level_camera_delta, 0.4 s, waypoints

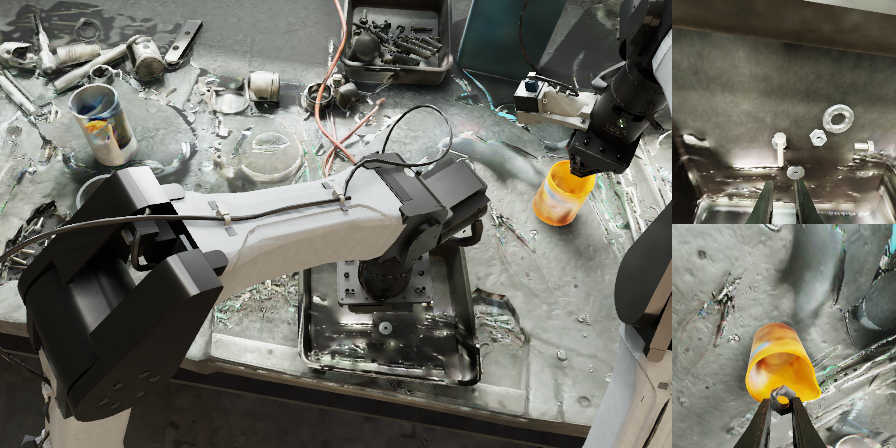R 330 596 412, 1 100 6, 49 -6 87, 17. L 71 660 247, 3 100 0, 100 -3 2, 17. Camera 707, 2 88 47, 100 -3 0

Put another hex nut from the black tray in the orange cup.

R500500500500500500483 L495503506500500500501
